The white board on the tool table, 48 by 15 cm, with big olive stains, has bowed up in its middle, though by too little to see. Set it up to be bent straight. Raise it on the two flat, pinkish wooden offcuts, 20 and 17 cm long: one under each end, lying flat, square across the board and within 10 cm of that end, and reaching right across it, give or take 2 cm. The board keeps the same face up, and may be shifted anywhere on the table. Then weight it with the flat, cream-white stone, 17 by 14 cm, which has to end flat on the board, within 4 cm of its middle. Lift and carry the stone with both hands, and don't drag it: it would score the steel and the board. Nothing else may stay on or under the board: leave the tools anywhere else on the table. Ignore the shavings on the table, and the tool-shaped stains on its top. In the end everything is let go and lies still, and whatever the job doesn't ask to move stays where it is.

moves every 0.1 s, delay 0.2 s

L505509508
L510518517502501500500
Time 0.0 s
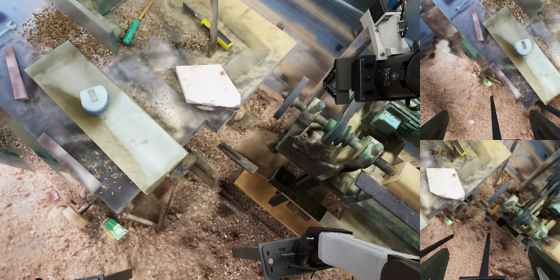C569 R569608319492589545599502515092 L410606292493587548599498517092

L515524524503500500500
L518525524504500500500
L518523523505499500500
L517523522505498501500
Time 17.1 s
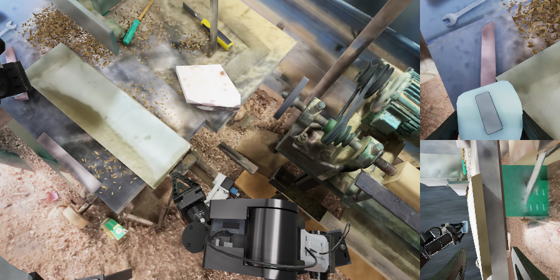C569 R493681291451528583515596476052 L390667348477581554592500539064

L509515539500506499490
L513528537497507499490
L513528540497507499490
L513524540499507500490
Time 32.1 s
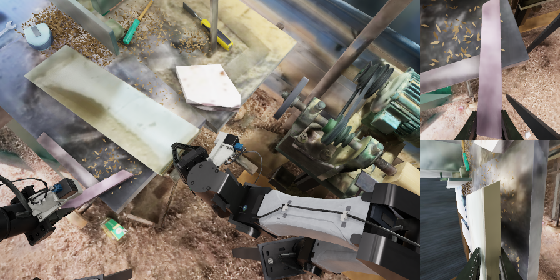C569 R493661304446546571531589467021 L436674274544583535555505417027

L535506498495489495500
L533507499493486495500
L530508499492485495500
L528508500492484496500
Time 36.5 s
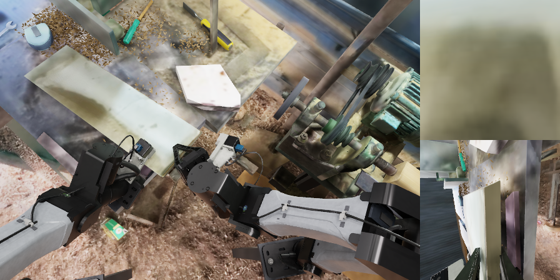C569 R493663304447548570532588465021 L472679294536582546579500438040

L499502498
L499502498
L493497491
L487491484
L483479479
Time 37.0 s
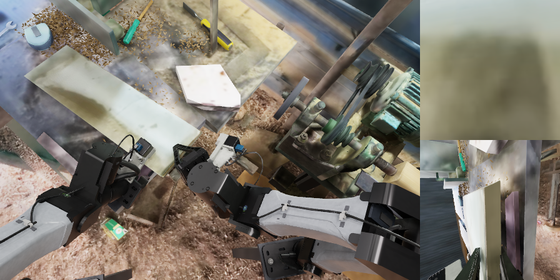C569 R493663304447548570532588465021 L472679294536581546579500438047

L482475476
L483480482498495501526
L486484490498489500526
L483491497497482500512
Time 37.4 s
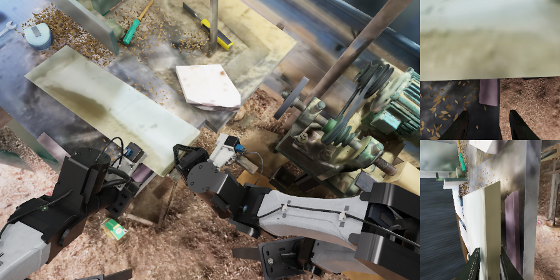C569 R493663304447548570533588465021 L468670287535581546579500439054

L479494501496476500500
L477496503496474500500
L476497503496473500500
L476498504497472499500
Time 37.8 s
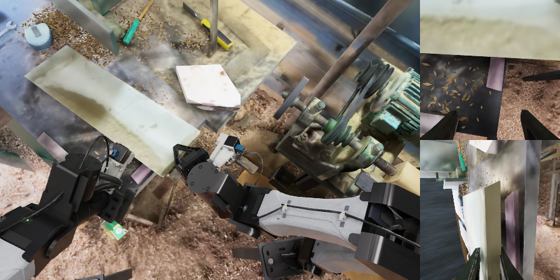C569 R493663304447548570533588465021 L463667285528583548588499452073

L476498504497472499500
L476499504497471499500
L476499505497471499500
L477499506497470499500
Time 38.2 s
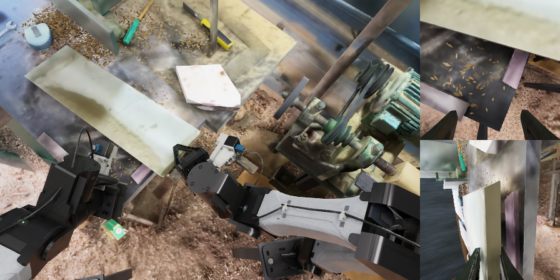C569 R493663304447548570533588465022 L457666285516585550597497475073

L478501506497470500500
L479503505496470500500
L479504505496470500500
L480504505497470500500
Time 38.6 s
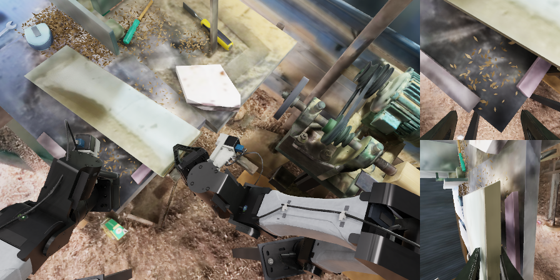C569 R493663304447548570533588465022 L452666286503586550600495502073

L481504505497470500500
L482505504497471500500
L484505504497471500500
L484505503497470501500
